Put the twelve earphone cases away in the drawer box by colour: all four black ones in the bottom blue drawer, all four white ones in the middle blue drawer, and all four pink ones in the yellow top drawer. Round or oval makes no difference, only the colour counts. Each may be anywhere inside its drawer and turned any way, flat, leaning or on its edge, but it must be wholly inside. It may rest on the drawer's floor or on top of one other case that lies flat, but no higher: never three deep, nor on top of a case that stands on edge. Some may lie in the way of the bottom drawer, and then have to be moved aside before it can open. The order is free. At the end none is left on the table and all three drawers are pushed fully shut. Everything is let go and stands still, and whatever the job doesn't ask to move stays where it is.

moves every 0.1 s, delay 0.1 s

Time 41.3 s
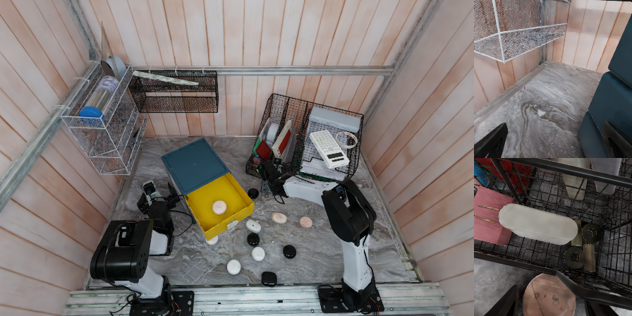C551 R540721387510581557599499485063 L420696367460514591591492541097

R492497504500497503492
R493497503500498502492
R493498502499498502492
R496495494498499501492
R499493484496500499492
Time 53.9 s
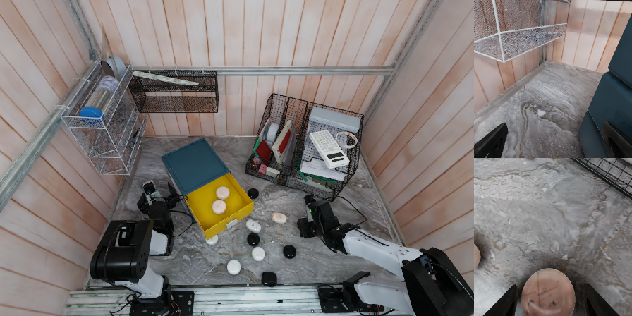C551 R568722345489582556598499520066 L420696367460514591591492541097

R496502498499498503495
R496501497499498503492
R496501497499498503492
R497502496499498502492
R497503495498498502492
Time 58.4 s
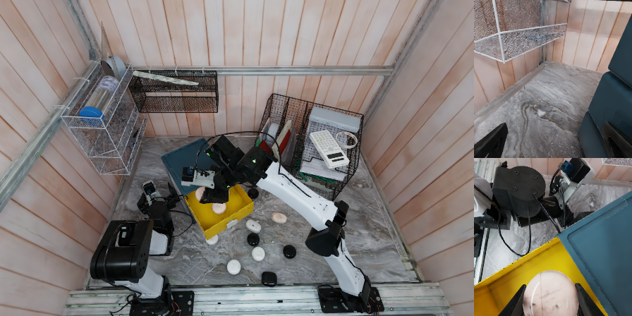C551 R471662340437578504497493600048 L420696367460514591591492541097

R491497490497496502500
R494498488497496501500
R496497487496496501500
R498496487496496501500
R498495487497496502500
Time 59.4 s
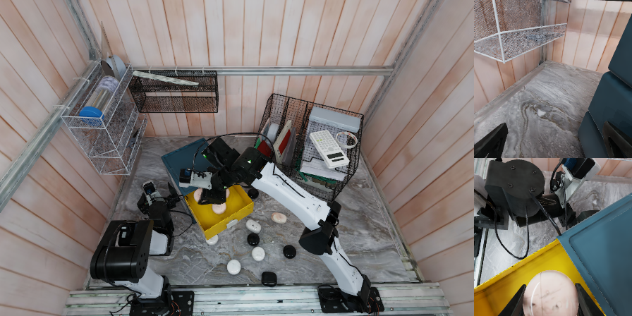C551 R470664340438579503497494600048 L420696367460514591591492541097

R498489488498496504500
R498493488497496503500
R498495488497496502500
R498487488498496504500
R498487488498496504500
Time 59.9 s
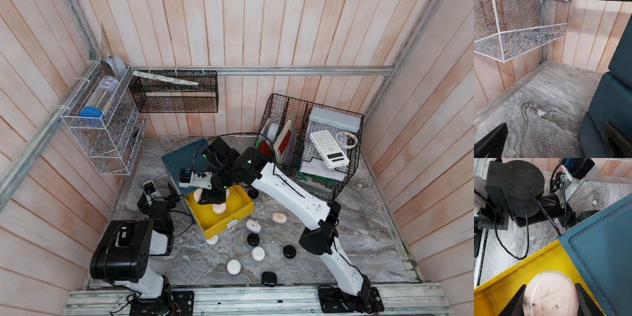C551 R470665340438579503497494600048 L420696367460514591591492541097

R498488488498496504500
R498488488498496504500
R496486486498495506500
R494485483499494509500
R496498483498494505500
R497502484497494504500
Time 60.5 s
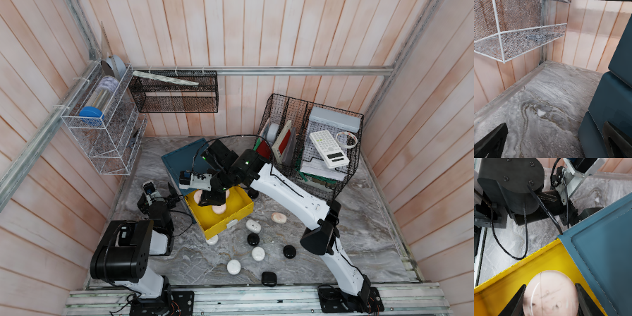C551 R470670340441581500496497600048 L420696367460514591591492541097

R494503487498495504500
R495510488497495502500
R496505488498496504500
R496497488499496506500
R497491487499496506500
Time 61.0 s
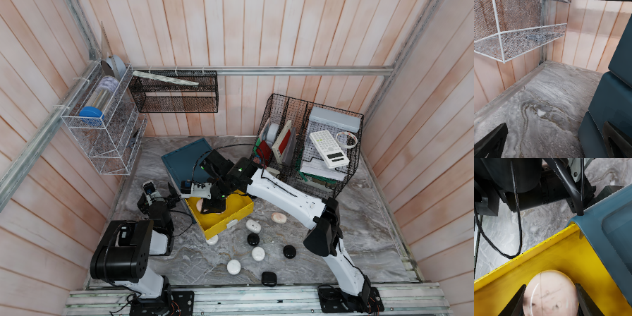C551 R471683339446584497496501600048 L420696367460514591591492541097

R497482487500496507500
R499481487499496506514
R500481486499496505510
R501481485498496504505
R502481485498496504500
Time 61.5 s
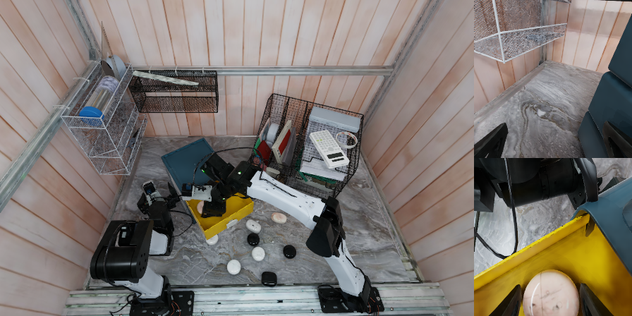C551 R470684339445583498496500600058 L420696367460514591591492541097

R505479483496496502500
R509478481495496499500
R514468479494496497500
R517462479493496496500
R524462484494498495500
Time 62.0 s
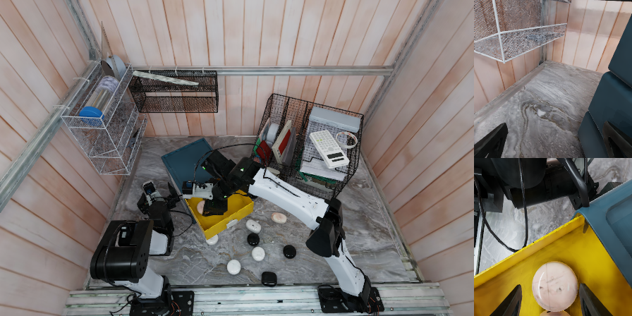C551 R472672338444583498496499600058 L420696367460514591591492541097

R531468489494500493500
R545473492495502493500
R555475494497504494500
R564484493496505492500
R559473492499504497500
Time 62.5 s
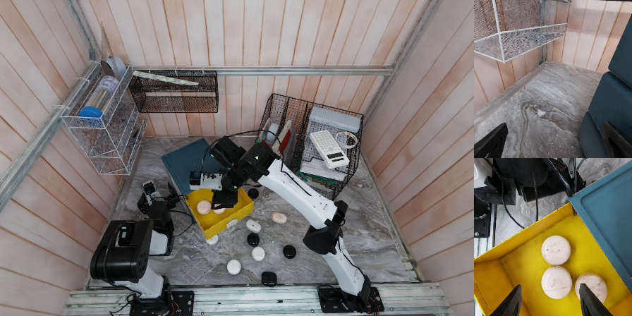C551 R486666338452588498501503600058 L420696367460514591591492541097

R550470490500502500500
R548477489499501499500
R548485489498502498500
R545489489497501498500
R547491490497501498500
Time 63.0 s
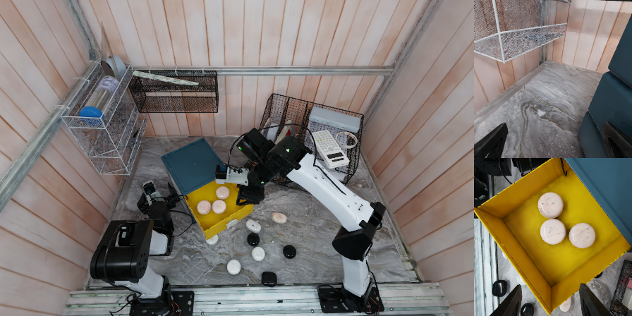C551 R506660338455589502508502600058 L420696367460514591591492541097

R547491490498501498500
R548494489497501498500
R546500492497502498500
R545506495497502498500
R540509496497502498500
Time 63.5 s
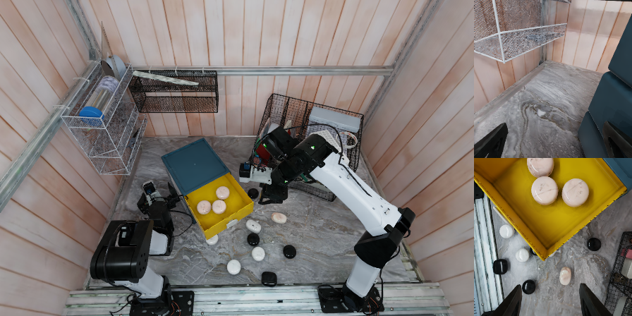C551 R524663340461592502515504599058 L420696367460514591591492541097

R532513501499502499500
R526517506500502501500
R523518508501502501500
R520521511503502503500
R516522513506502506500
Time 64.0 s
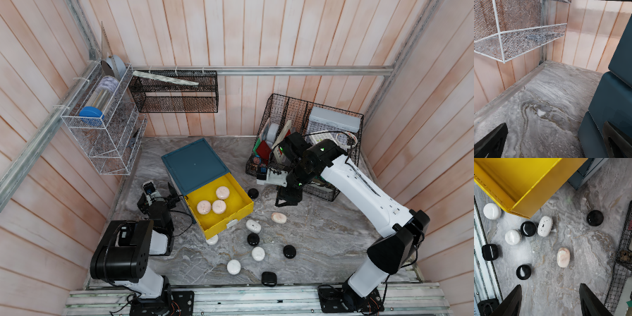C551 R535673344466594502521505598058 L420696367460514591591492541097

R513522512508502507500
R510522512510501509500
R507523511511500510500
R506523510511499510500
R505524506508498509500
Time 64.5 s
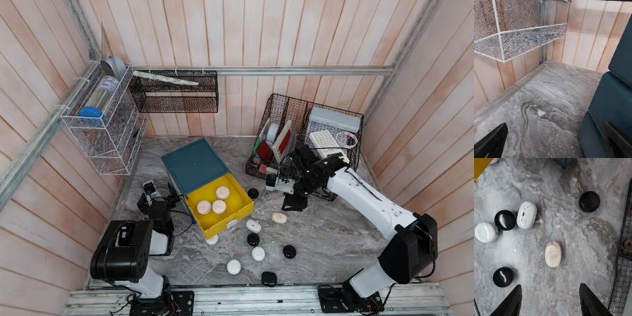C551 R543690347465593510526500596058 L420696367460514591591492541097

R503522502505498508500
R502519498502498507500
R499511497502497507500
R498507496501497507500
R497506495500497506500
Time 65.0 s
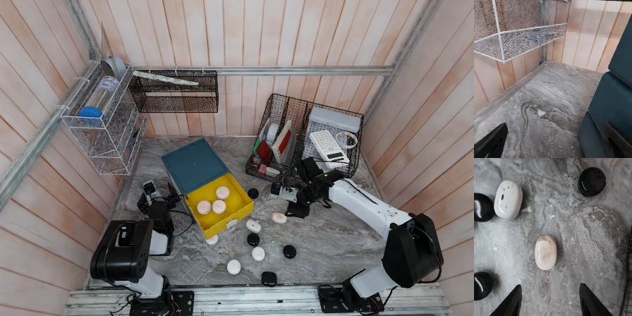C551 R547702349464593513527497596058 L420696367460514591591492541097

R498506493498498505500
R497505493497498505500
R498505493497498505500
R498507492496498504500
R497505491496498504500
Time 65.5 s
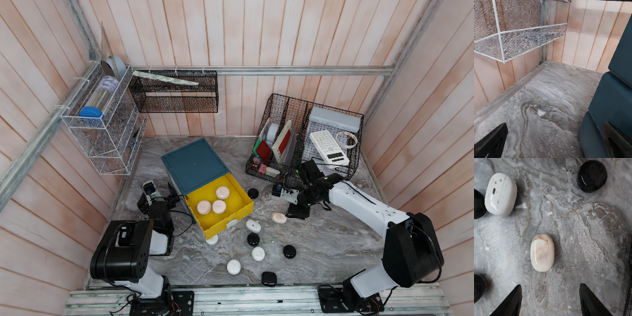C551 R548705349464592514528497596058 L420696367460514591591492541097

R497506491496498504500
R498506491496498503500
R499508491495498503500
R498505491495498503500
R498503491496499503500
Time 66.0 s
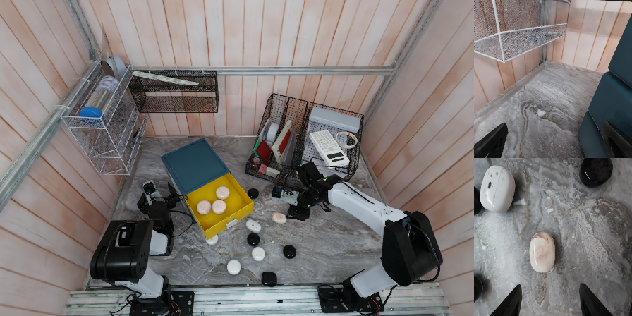C551 R549707349465593513528497596058 L420696367460514591591492541097

R497501491496498504500
R497500491496498504500
R496500491496498504500
R496500491496498504500
R496500491496498504500
R496500491496498504500
R496500491496498504500
R496500491496498504500
R497500491497499503500
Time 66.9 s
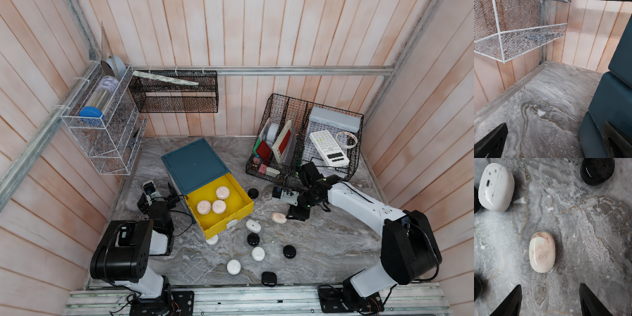C551 R548707348463592511527499596058 L420696367460514591591492541097

R498500493497499502500
R499499495
R499498497
R499498497
R499498497
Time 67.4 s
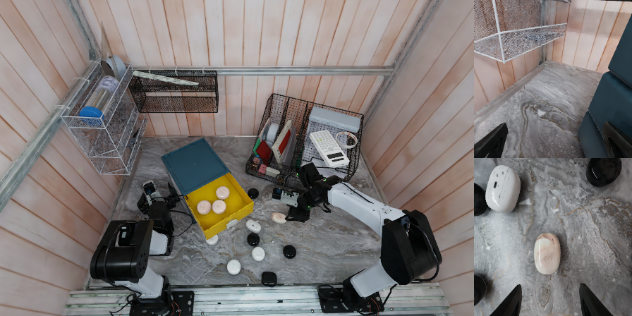C551 R548708347462592510527501596058 L420696367460514591591492541097

R499498497
R499498497
R499498497
R500498498
R499498498
R499498499
R499498500
R499498500
R499497500
R500498500
R500498501
R500498501
R494500505503501501500
R488502510505502502500
R484514513505502502500
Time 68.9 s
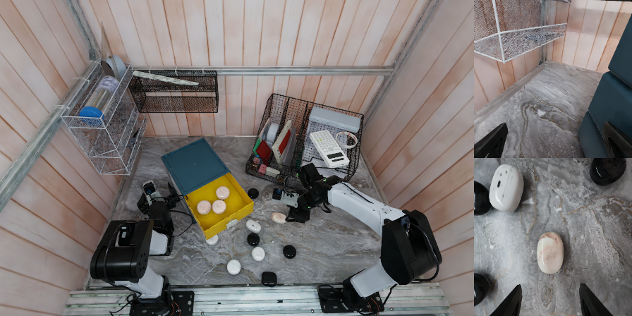C551 R547708347462592510527501596058 L420696367460514591591492541097

R481526512504502501500
R484533508502501499500
R487532506501501498500
R491523507502502498500
R494518506502502498500
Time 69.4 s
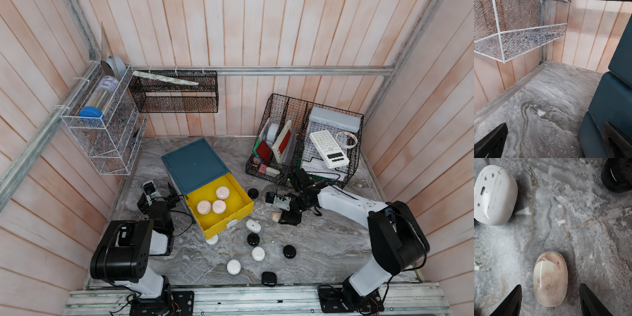C551 R541718348461592508526502597058 L420696367460514591591492541097

R497513504502502498500
R498511503502501498500
R500509502501501497495
R500507502501501497495
R501506502501502497492
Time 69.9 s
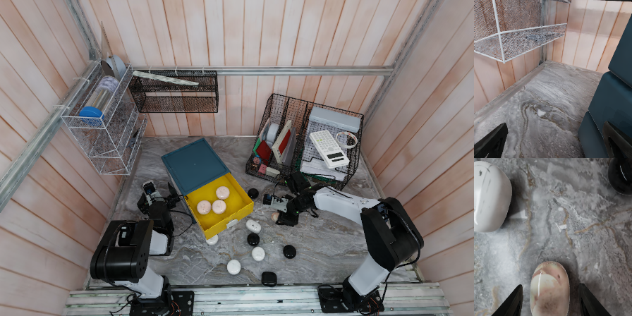C551 R540720348461592508526502597054 L420696367460514591591492541097

R501505502501502498492
R502505501501502497492
R502506500501501497492
R503497499500501497492
R503488499499501497492
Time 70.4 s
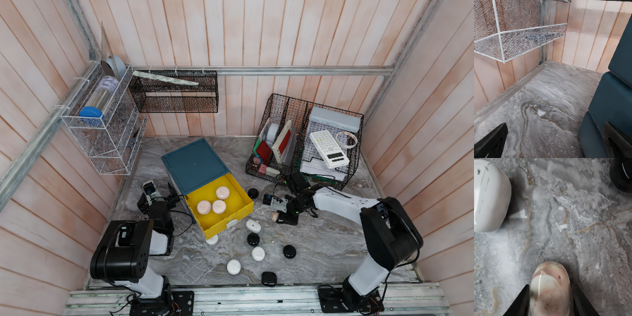C551 R540720348461592508526502597039 L420696367460514591591492541097

R504476496498502496492
R504464495498502496495
R499448496500502496495
R495438496500502497506
R489435498500501497500
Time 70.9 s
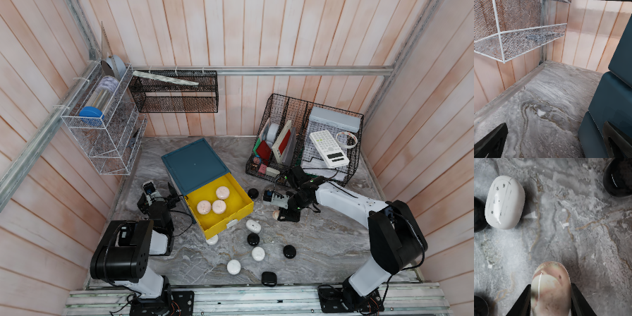C551 R539705347463593506526504597038 L420696367460514591591492541097

R488437498500501497500
R486440497500501496500
R484443497499502496500
R481447497498502496500
R479451498498503496500
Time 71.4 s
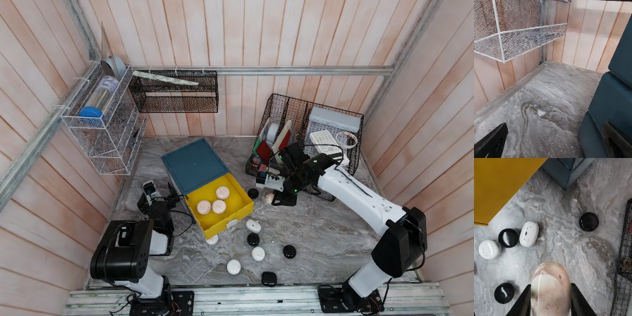C551 R528678349460591509524501597038 L420696367460514591591492541097

R473455496498503496500
R468456495500504497500
R466467493500504498500
R468478492501504498500
R471487493501505498500
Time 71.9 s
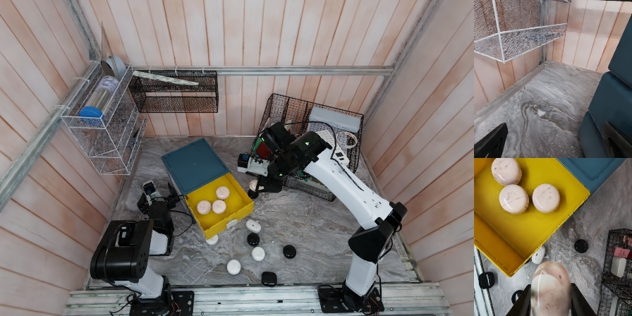C551 R514661348457590510522500597038 L420696367460514591591492541097

R468492493501505499500
R464495492502504500500
R463496491503503501500
R462500491503502501500
R465502493503502501500
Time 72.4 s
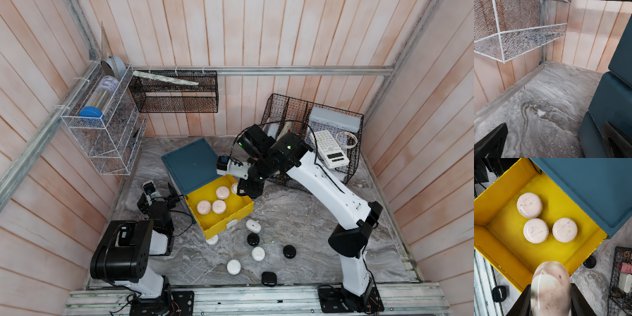C551 R497659341455589510521500598038 L420696367460514591591492541097

R469504496503502500500
R479504500502502500500
R483503501502502500500
R486503502502502500500
R484502501503502500500
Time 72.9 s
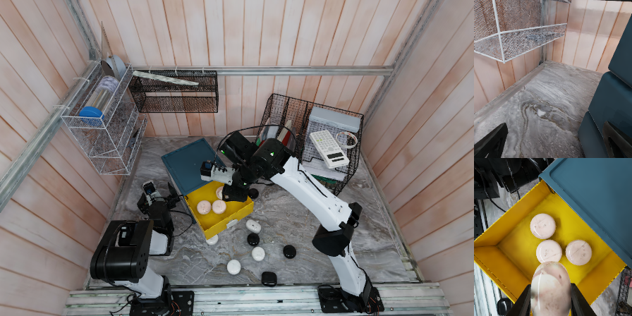C551 R490660339454589509520500598038 L420696367460514591591492541097

R485504500503502500500
R487504500503502499500
R492503502502502499500
R491503504503502500500
R492506504502502499500
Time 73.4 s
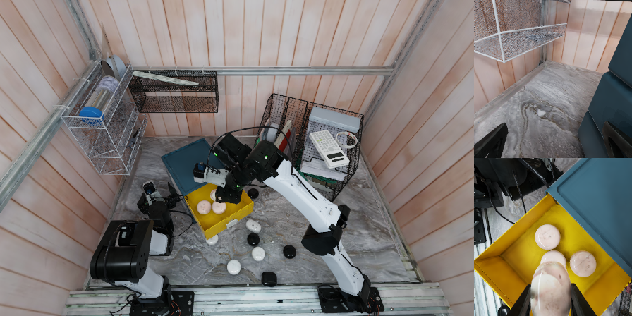C551 R485660338453588509518500598038 L420696367460514591591492541097

R490505503
R490505504
R492504504503502500500
R496502503502502499500
R497500504503502500500
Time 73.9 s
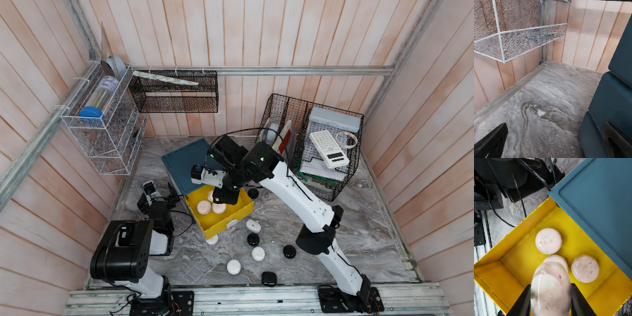C551 R484661338454588509518500598038 L420696367460514591591492541097

R496500504503502500500
R496501505503502500500
R496501505503502500500
R496501505503502500500
R495501505503502500500
R495501505503502500500
R496501504
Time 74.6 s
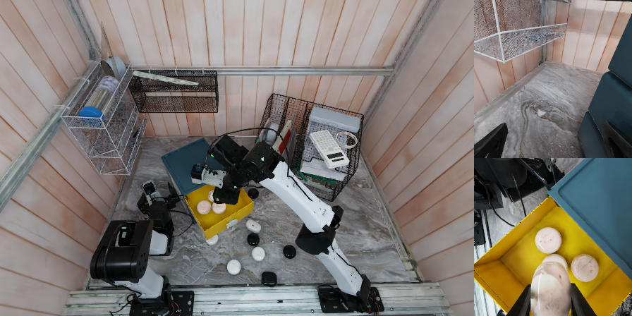C551 R484661338454588509518499598038 L420696367460514591591492541097

R496500503
R496500503
R496500503
R493501507504502501500
R489503510505502502500
R492517512502501498500
R496531512499500494500
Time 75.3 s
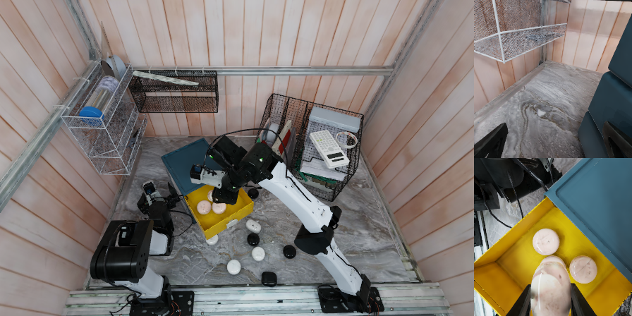C551 R483663339455588511519498598038 L420696367460514591591492541097

R499527510499500494500
R499522510500500496500
R497513511
R498504511504500503500
R500494510506501505500
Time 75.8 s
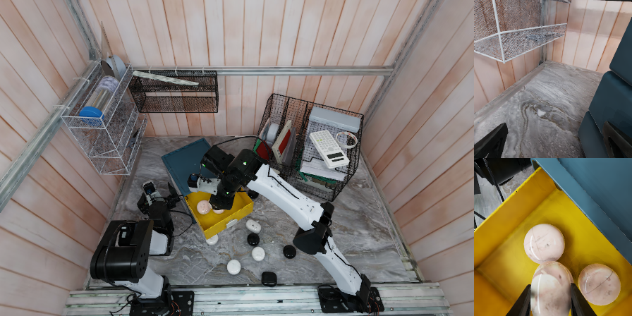C551 R482675340462592506519501598038 L420696367460514591591492541097

R503496507504501503500
R504499506503501501500
R505499505502501500514
R506498505502501500509
R508498504501501499500
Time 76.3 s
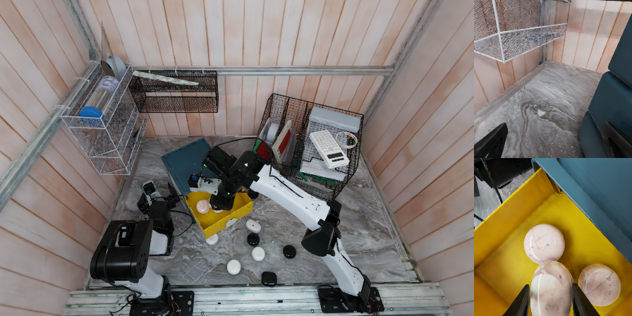C551 R482677340462592506519501598049 L420696367460514591591492541097

R508495503501501499500
R509489503
R511486503501502498500
R507468505506506503500
R504457506509510506500
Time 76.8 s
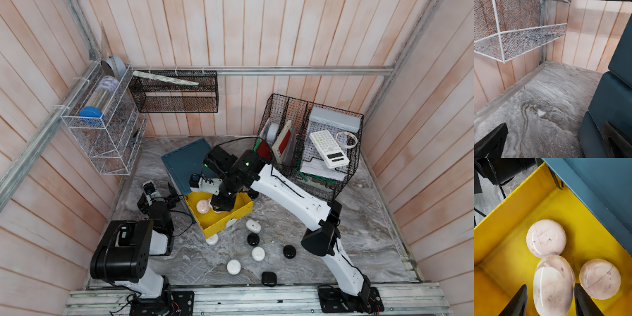C551 R483670340460591510521499598048 L420696367460514591591492541097

R509462498511516507500
R512464491512520508500
R516471481513522510504
R511460483518523519500
R512462486519525523500
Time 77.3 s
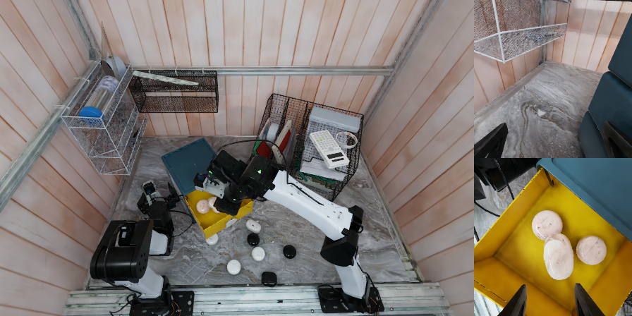C551 R489665332461589524536491593051 L420696367460514591591492541097

R512465489519526525500
R509472491518527526500
R510478490516527527500
R509486492515527528506
R509490494514527529506
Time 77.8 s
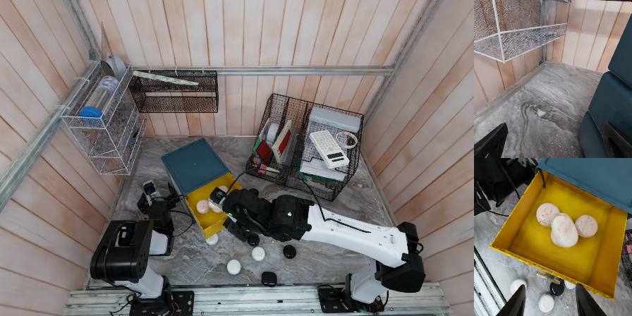C551 R496664320453572551561486578055 L420696367460514591591492541097

R505495501513527530505
R502499506512527531500
R496501510511523531500
R492502510511520531500
R489502514509513523500
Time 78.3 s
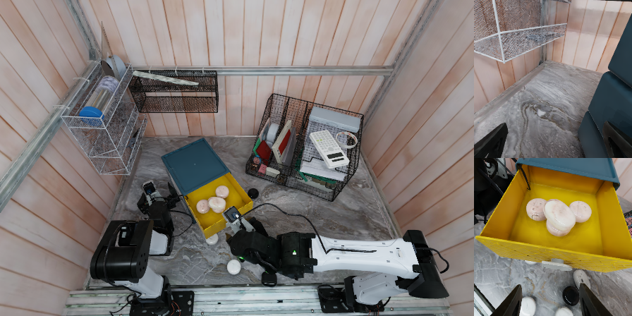C551 R497674318452557567578493562058 L420696367460514591591492541097

R488503519506508515500
R482493525504504511500
R478490529503501507500
R476488535503500505500
R471483538503499506500
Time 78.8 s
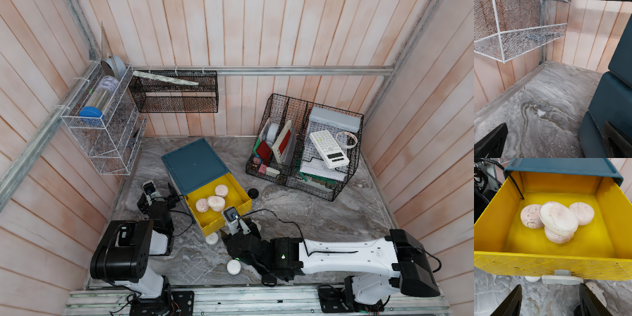C551 R491678325451552570581498559058 L420696367460514591591492541097

R470483540503499506500
R471485541503499505500
R475486536503498504500
R477487535504499504500
R479488533504499504500
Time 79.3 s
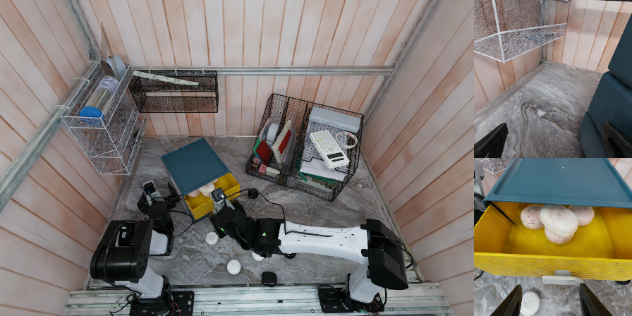C551 R482677339450552570581498559058 L420696367460514591591492541097

R480488532503500504500
R484488526503500504500
R489489522503501504500
R492491519503501503500
R493492519503502503500
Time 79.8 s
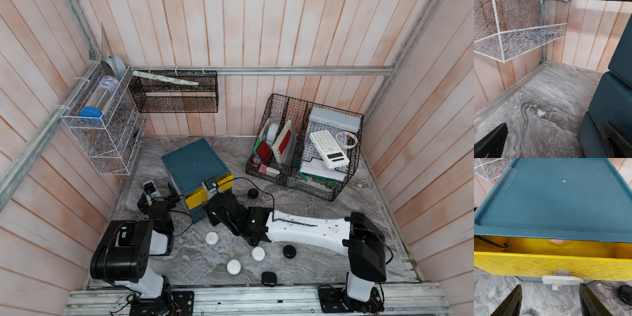C551 R476678347450551570581499559058 L420696367460514591591492541097

R494493519502502502500
R496493516502502502500
R498493515502502502500
R499494515502502502500
R498495517502502502500
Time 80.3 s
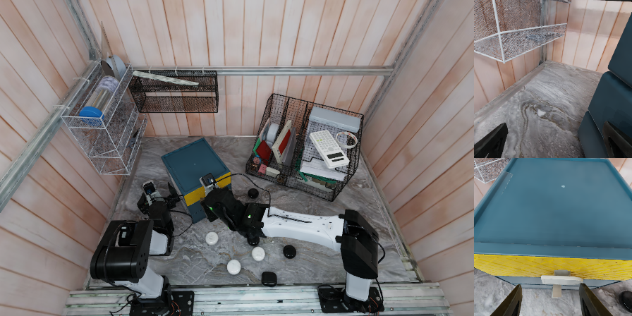C551 R475678350451551570581499558058 L420696367460514591591492541097

R499496517502502502500
R500496515502502502500
R501495512503502502500
R500493511503502502500
R500493511503502502500
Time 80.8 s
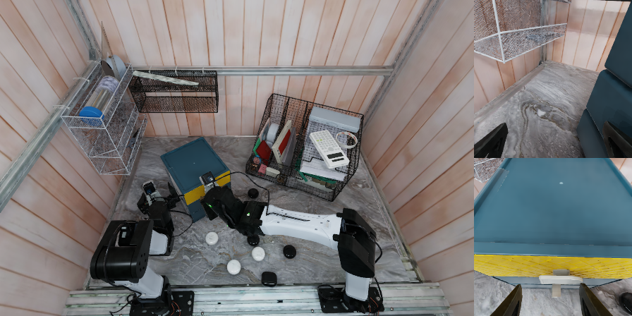C551 R475679352451552570582499558058 L420696367460514591591492541097

R500493511503502502500
R500493511503502502500
R500493511503502502500
R500493510503502503500
R500493508503502503500
R500494504502501502500
R499495500
R499496498
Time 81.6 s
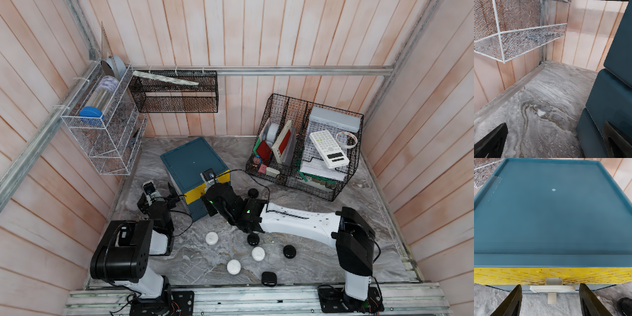C551 R475678355451550572582499557058 L420696367460514591591492541097

R499497498
R499497498
R499498498
R499498498
R499498498
R499498498
R500497498
R500497498
R500497499
R505497492501501501500
R509498485501502502500
R519506477498501498500
R528511469495500495500
R528505469494499495500
R531505472490498491500
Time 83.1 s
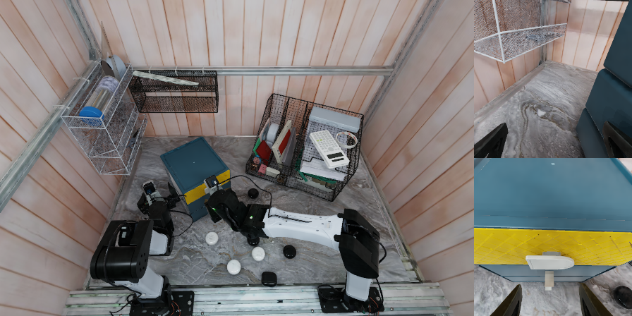C551 R481682349454555570582496557058 L420696367460514591591492541097

R533509474485497486500
R536516473481496482500
R538517473478495481500
R539515473477495481500
R541516475475496481500
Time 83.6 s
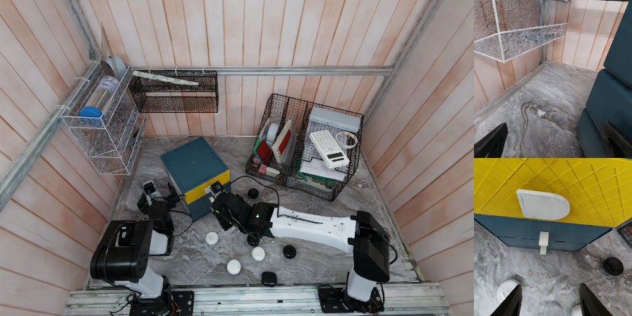C551 R491688342465576555578491562058 L420696367460514591591492541097

R540517476475496481500
R539522476474495481500
R538529477473494479500
R537535478471493478500
R536534480471494479500
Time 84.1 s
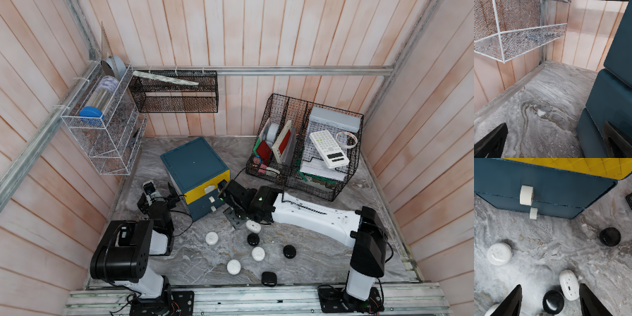C551 R500693340478591534574494567058 L420696367460514591591492541097

R536531481472495480500
R532527486475496483505
R528523489478497485505
R522516488483498489500
R519513488486499491500
